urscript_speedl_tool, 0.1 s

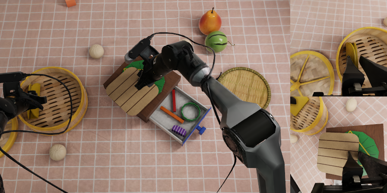R -18 842 408, -38 91 15, 62 14 77, 25. L -378 868 356, -4 84 54, 100 0 7, 30. Camera 941, -2 93 38, 100 2 0

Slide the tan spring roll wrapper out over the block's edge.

speedl(in_tool([0.010, -0.018, -0.030, 0.00, 0.04, 0.00]), a=5) # right
rq_move(193) # right
speedl(in_tool([-0.014, -0.001, 0.000, 0.02, -0.03, 0.04]), a=5) # left
rq_move(177) # left
